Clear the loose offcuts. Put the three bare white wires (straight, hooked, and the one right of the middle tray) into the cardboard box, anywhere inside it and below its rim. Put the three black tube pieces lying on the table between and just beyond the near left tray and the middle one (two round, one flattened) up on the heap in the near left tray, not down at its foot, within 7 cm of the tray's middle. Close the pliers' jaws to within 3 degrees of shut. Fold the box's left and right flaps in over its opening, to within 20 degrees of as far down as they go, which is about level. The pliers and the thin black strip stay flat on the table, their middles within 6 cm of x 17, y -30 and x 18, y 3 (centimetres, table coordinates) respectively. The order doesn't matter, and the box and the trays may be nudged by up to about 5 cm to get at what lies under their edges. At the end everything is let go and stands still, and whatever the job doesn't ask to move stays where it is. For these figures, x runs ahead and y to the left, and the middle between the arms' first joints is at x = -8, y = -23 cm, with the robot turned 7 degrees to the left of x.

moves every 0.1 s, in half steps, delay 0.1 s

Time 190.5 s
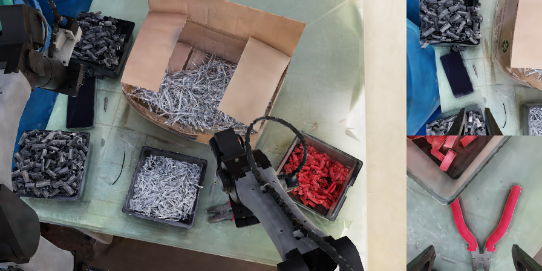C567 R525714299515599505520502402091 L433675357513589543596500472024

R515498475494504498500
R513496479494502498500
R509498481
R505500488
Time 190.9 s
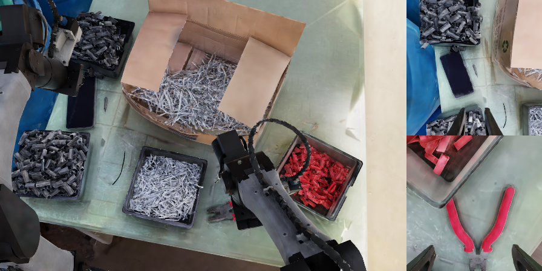C567 R527713297515599504519501402091 L433675357513589543596500472024

R502502492
R502502496
hold
hold
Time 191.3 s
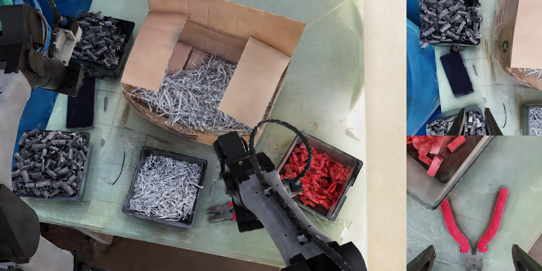C567 R527713296515599502519499402091 L433675357513589543596500472024

hold
R500512500
R500522500
R500532502
R498534506
R497534510
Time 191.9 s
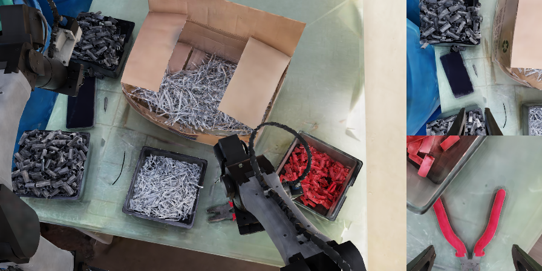C567 R528715294516599502519499402091 L433675357513589543596500472024

R497534510
R497532510
R499530510
R498530508
